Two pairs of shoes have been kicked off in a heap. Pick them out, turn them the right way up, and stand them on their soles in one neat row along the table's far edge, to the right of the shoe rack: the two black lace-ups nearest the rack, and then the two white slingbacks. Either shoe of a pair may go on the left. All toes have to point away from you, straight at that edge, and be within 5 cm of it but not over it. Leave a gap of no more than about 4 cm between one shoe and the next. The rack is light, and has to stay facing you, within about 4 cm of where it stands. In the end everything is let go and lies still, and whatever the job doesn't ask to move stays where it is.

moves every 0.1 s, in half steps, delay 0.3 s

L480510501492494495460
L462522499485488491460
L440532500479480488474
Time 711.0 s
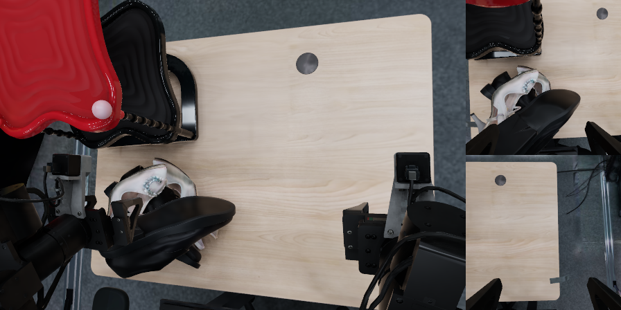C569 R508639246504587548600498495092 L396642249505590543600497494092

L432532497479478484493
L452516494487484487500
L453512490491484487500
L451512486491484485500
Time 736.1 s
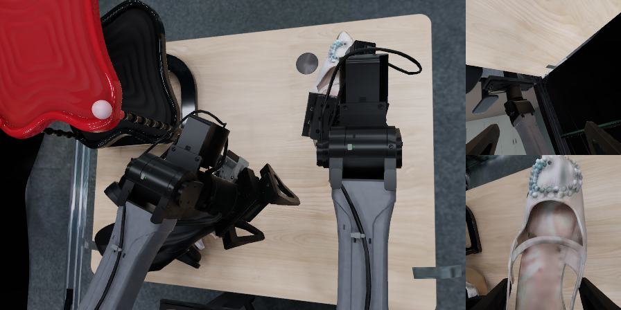C569 R485671287474589537594533487072 L461665240556578471574470560091

R508544527491480485490 L446542474508526533500
R507554535493486487490 L444540472510528533500
R509558541497490490490 L440538471511532535500
R507542539501492492490 L444536476510526533500
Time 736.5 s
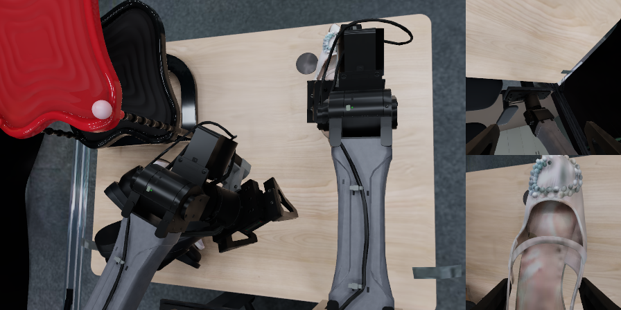C569 R485678294475592532597526500072 L458668237545585472584470544091

R508552525494496494490 L439534477511530535500
R507560509490500495490 L434536477513534537500
R508546505490500495490 L430538477515540539500
R508534501492500495490 L428536477515544541500
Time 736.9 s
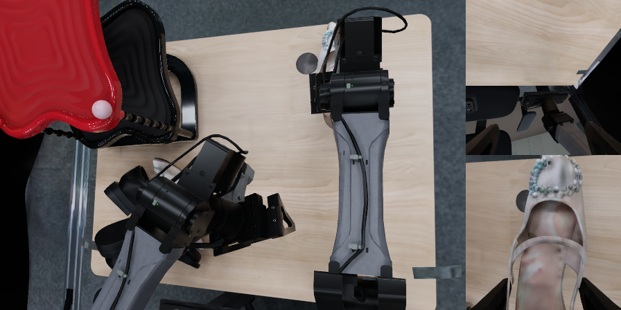C569 R485687299476593528597524504072 L456670234535590474592473528091

R506524496492500495490 L425534480515544541500
R506518496494500496490 L423532482517544543500
R506518494492500495490 L419528484515546543500
R506518494492500495490 L419524486517546543500
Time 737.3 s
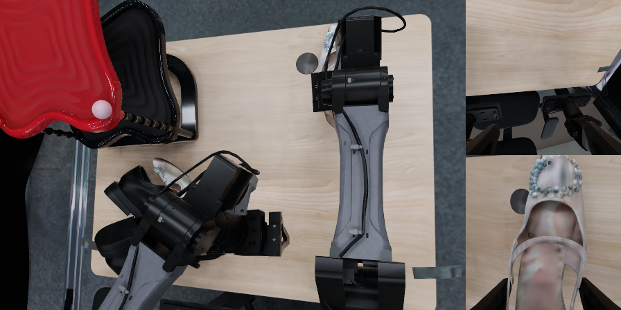C569 R485691300476593527597524504072 L452672230522595478598479506091

R506516494492500495490 L419522490515546545500
R504510494494500496490 L418520492515546545500
R502500494 L420518496515546547500
R500492494 L418516498515546547500
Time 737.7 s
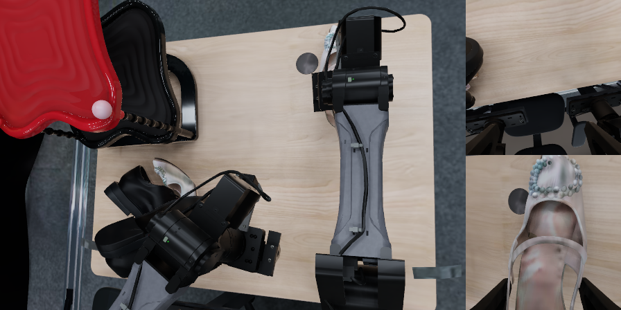C569 R486693300477594526597523504072 L446673227508599485598490481091

R498492494 L418512500515546547500
R498494494 L418510502514546549500
R498496496 L419506504512546549500
R500496498 L419504506512546551500
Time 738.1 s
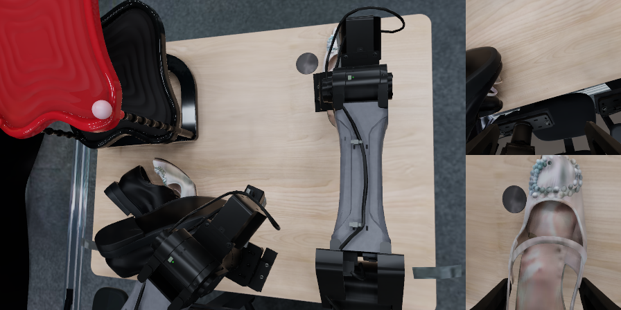C569 R486694300478594525598522503072 L441674226494600494591503458091

R500496500 L419502508512546553500
L419500508512546553500
L423496512514546553500
L425492516514546553500
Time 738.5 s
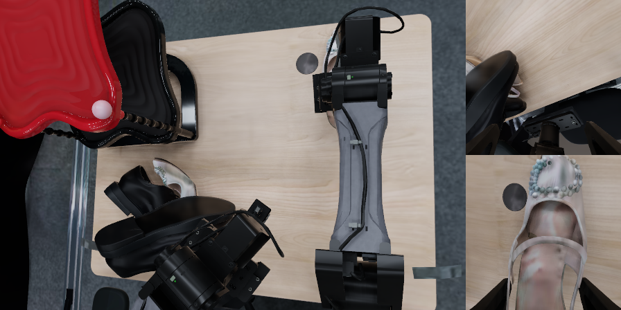C569 R486694300478595524598522503072 L436674225482598505577517438091

L426490519514544553500
L428490521514544553500
L432492523514542553500
L438492523514540551500
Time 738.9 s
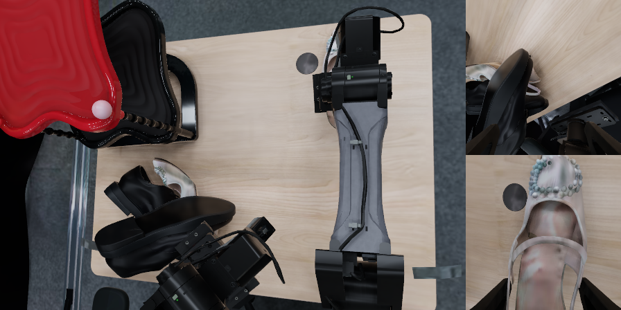C569 R486694300478595524598521503072 L431674225471594517556531423091

L450496530517534545500
L457500535517530537500
L463504533514518531500
L464508529512508525500
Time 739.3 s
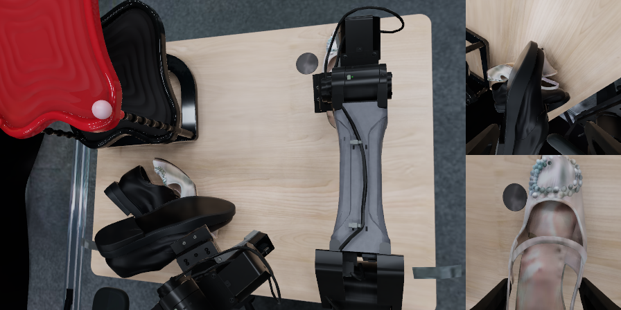C569 R486694300478595524598521503072 L425673225462588528533541415091

L464510525508502523500
L462514523508498521500
L462510521508494521500
L462506521509494519500
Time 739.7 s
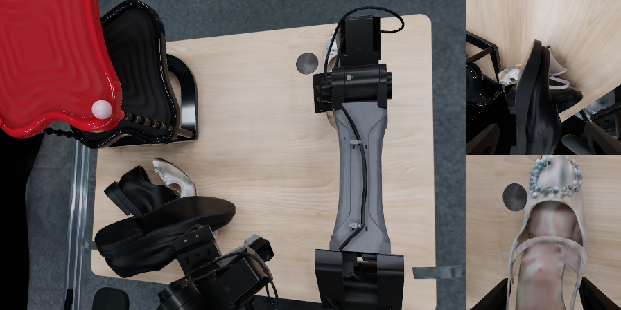C569 R486694300478595524598521503072 L423674227460585534521544413091

L466502520509494519500
L466500520509494519500
L467500518509496519500
L467500518509496519500
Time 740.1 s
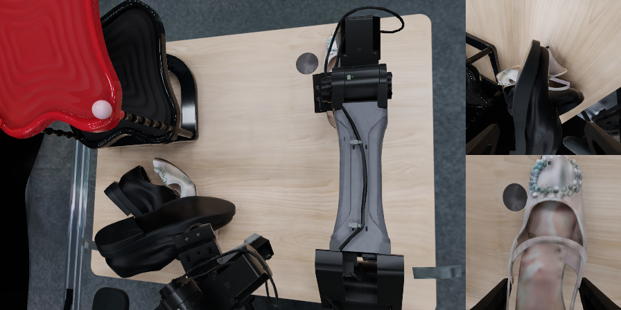C569 R486694300478595524598521503072 L423676227460585533521544413091

L467500518509496519500
L471498516509496517500
L481496513507498515500
L489496509505498510500
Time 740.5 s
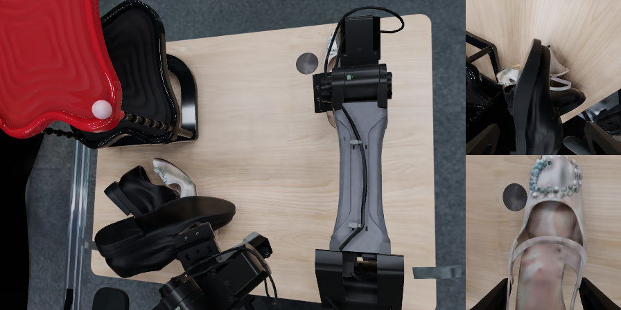C569 R486694300478595524598521503072 L422676227459585534521544413091

L494500506501500508500
L496502502
hold
hold
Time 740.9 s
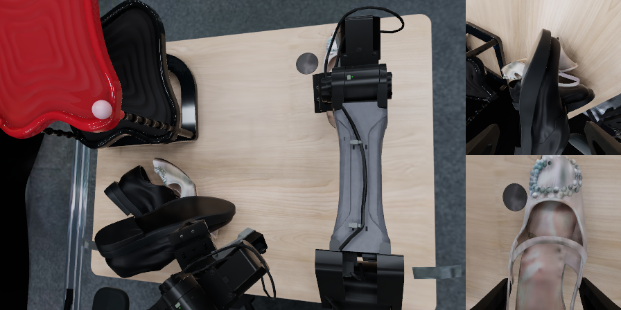C569 R486694300478595524598521503072 L419675229454581536519549415091

hold
hold
hold
R501500512514504497490 L497516516502502496500
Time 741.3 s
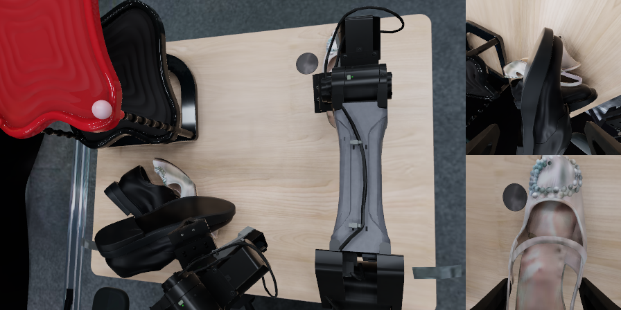C569 R486694300478595524598521503072 L419676230453580536518549415091

R502502524529506494490 L495530534504506494500
R499520512527506494490 L491538539507506492500
R496524506523504494490 L495534542509508491500
R497522516518502495490 L497530540511508491500
R500524522514502497490 L497528538511508491500
R502512524512502497490 L497526534511508491500
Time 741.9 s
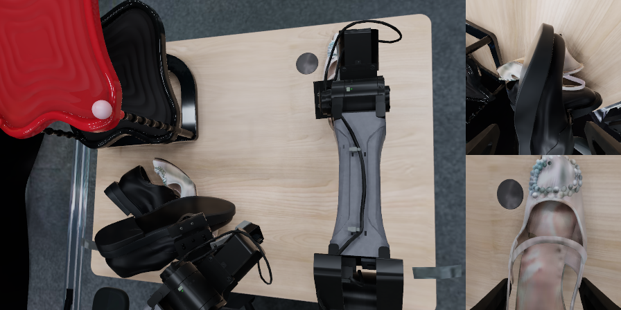C569 R486699298480594527598520504072 L415681232451580534519547414091

R503512516508502499490 L500520530509508491500
R501514510 L504514528509506491500
R502514506 L508506525509506491500
R502514504 L507504521509504493500
